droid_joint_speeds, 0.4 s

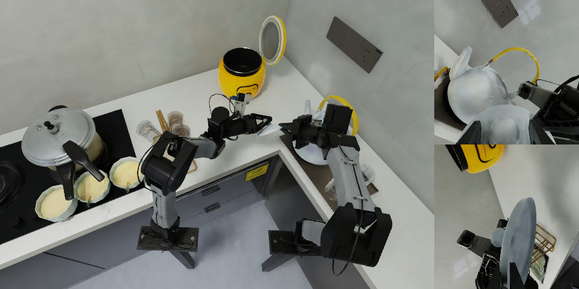R joints -8 69 56 -30 -48 78, 330 -155 237, 60 66 -46, -57 -6 -82, 9. L joints -29 106 54 54 43 -55, 370 -107 221, 31 -95 2, -56 -16 81, 49. Camera -177 40 900, 54 3 -84, 4 -100 -1

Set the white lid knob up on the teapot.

[0.00, 0.00, 0.00, 0.00, 0.00, 0.00, 1.00, 0.00, 0.00, 0.00, -0.01, -0.01, 0.00, 1.00]
